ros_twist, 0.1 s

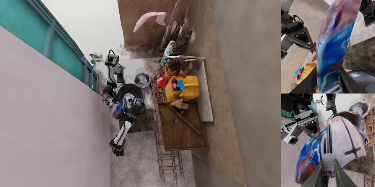R 111 -40 582, -35 44 -83, 93 9 -35, 27. L 42 15 524, 64 -76 -8, -43 -27 -86, 47. Camera 225 -166 1711, 1 23 -97, 100 -3 0

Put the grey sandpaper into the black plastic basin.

right_twist: {linear: {x: 0.000, y: 0.000, z: 0.000}, angular: {x: 0.00, y: 0.00, z: 0.00}}
right_gripper: {position: 0.023}
left_twist: {linear: {x: 0.000, y: 0.000, z: 0.000}, angular: {x: 0.00, y: 0.00, z: 0.00}}
left_gripper: {position: 0.036}
